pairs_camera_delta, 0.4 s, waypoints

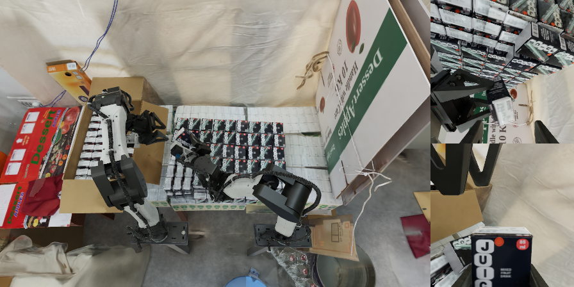R -103 -10 903, -45 -74 50, 68 -65 -34, 48. L -185 -38 869, 63 23 74, -28 -82 50, 50. Camera 1041, 0 -47 -88

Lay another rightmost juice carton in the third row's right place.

R: position x=+3 y=+7 z=-2 rotation rx=-18.3 ry=+1.6 rz=+14.2 grip=-4 | L: position x=-73 y=+4 z=+30 rotation rx=+4.3 ry=-8.6 rz=+13.9 grip=+12
